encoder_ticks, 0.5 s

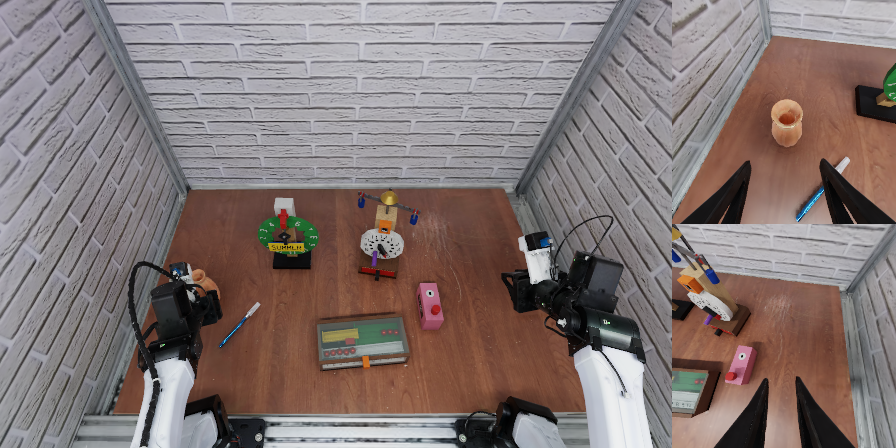R joints -16 48 50 -44 -22 -19, 269 -321 241, 76 15 -63, 20 -98 0, 28. L joints 17 47 23 -14 0 1, 271 385 129, 75 23 -63, 28 -96 -2, 70. Camera -108 50 896, 62 0 -79, 0 -100 0
1861,2599,2618,1548,1798,1832,28,2243,2587,2313,1887,2050,2058,70

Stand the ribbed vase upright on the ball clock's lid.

1861,2599,2618,1548,1798,1832,28,2241,2574,2325,1890,2055,2047,70
